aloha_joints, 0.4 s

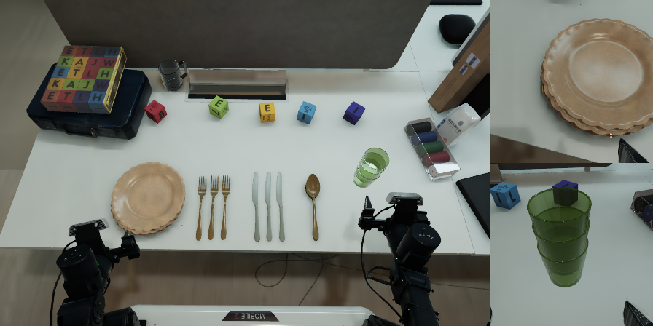R joints -19 58 20 19 -17 -4, 335 -351 135, 94 1 -35, 0 -100 -4, 87. L joints 14 24 32 -43 1 0, 206 355 154, 77 20 -61, 26 -97 1, 87. Camera -2 4 958, 47 2 -88, 3 -100 -1
[0.239, 0.423, 0.550, -0.754, 0.015, -0.002, 0.99, -0.326, 1.011, 0.353, 0.332, -0.299, -0.063, 0.99]

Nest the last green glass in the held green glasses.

[0.239, 0.423, 0.550, -0.754, 0.015, -0.002, 1.00, -0.333, 0.977, 0.374, 0.239, -0.309, -0.080, 1.00]
